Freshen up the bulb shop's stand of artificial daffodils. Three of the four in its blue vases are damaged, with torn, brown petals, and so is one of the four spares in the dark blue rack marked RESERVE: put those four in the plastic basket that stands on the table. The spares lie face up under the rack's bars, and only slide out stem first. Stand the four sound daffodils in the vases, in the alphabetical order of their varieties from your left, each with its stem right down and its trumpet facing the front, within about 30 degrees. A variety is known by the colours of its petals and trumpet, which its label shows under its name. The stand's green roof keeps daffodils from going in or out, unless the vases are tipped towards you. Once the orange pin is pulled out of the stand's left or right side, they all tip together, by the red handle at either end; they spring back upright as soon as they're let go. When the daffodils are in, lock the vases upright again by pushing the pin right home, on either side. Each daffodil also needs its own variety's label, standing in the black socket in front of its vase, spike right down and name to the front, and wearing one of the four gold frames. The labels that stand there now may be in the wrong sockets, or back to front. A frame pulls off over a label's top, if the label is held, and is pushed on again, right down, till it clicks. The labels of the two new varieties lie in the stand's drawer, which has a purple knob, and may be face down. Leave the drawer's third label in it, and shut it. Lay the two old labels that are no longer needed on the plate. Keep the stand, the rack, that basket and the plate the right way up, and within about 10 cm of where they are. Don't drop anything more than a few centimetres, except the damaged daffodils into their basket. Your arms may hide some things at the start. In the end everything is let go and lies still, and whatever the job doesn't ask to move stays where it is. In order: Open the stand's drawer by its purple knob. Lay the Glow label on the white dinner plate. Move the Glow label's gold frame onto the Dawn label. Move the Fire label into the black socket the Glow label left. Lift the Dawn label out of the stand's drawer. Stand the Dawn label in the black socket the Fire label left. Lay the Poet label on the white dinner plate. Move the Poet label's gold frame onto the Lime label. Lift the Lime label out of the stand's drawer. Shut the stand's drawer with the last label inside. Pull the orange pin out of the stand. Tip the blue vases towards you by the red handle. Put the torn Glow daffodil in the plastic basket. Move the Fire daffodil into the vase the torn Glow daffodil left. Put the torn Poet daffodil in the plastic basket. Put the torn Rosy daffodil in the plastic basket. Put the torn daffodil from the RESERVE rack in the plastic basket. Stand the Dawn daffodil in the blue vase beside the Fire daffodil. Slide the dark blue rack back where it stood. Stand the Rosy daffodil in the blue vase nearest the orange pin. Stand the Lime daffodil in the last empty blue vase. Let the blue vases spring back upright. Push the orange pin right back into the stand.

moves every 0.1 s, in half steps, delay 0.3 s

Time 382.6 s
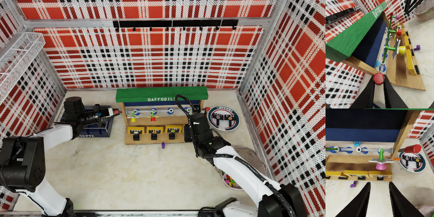C550 R536672373498563578600497504040 L450669393585526546524560424019

R502506498 L501496506488500500490
R502506498 L500490512476500500490
R500506498 L498488521464500500490
R500506500 L496488521459500499490
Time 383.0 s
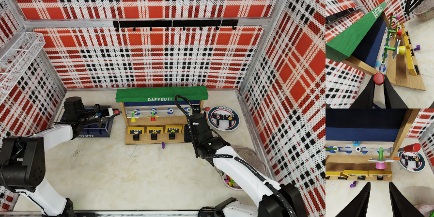C550 R536672373499562578600497503040 L450669393585526546524560423019

R500504500 L495492515471498499490
R500504500 L494492513474498501490
L495494515474498501490
L495492515472498501490
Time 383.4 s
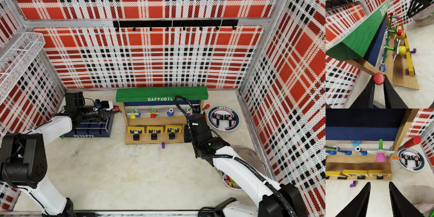C550 R536673373500563578600497502040 L450667396585534540524544413019

L495494515472498501490
L495494515472498501490
L495494515474498501490
L494496511482498501490
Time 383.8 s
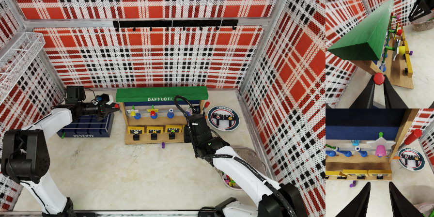C550 R536673373500563578600497502040 L450667398585539535524531408019

L495498505492498501490
L494498503
L494498503
L494498503
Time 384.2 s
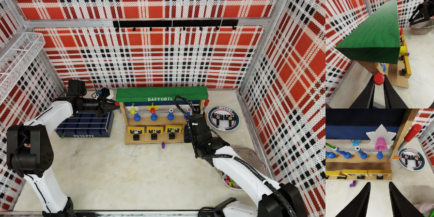C550 R536673373500563578600497502040 L449666400585542531524521405019

L494498503
L494498503
L494498503
hold
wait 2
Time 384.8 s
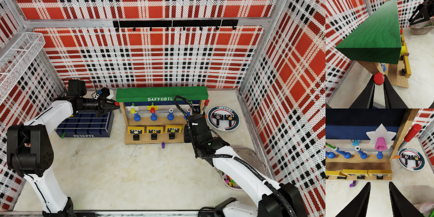C550 R536673373500563578600497502040 L449666400585542530524521405019

L500498500500500498516
L500498500500500498516
L500498500500500498514
L504492497
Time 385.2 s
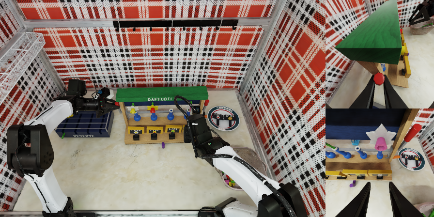C550 R536673373500563578600497502040 L449666400585543530524521405020

L503490495
L503490495
L480480487503496495500
L454468480506490497500
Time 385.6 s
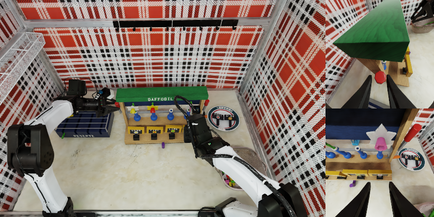C550 R536673373500563578600497502040 L449667400584544532525521405034

L419478488498472500500
L398482499495460505500
L384502512485448509500
L376524520478440514500
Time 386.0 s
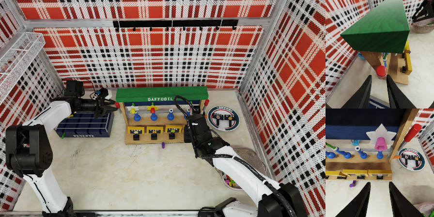C550 R536673373500563578600497502040 L443667400582544536530519407034

L369538517474436515500
L366542509472432515500
L364540497474432513500
L362538489476430512500
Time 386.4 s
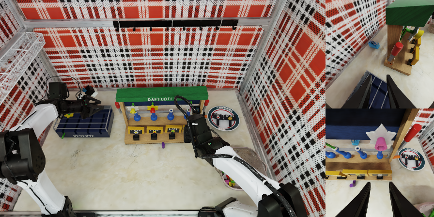C550 R536673373500563578600497502040 L423670402568552551554511417034

L364536479478430512500
L365538471478430512500
L371540458480430512500
L373542449480430512500
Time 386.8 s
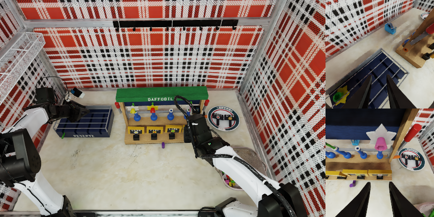C550 R536673373500563578600497502040 L400680400543566561582501442034

L385546435480432512500
L392548427482434511500
L416556413481440509500
L437560405483448509500
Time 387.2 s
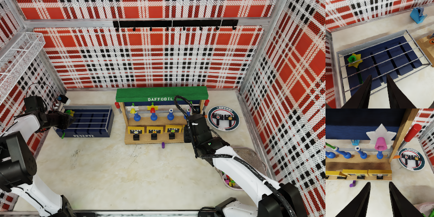C550 R536673373500563578600497502040 L384688392522576561595497469034

L459542430487464508500
L475524460493478507500
L481492495504490510500
L486486500506494509500
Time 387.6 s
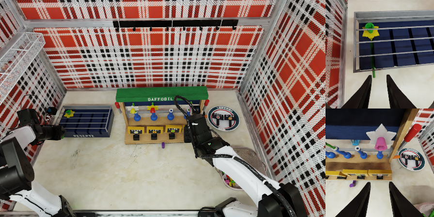C550 R536673373500563578600497502040 L375700377506584554600495496034

L489488498505496507500
L491488497505496507500
L494488499505498507500
L494492499
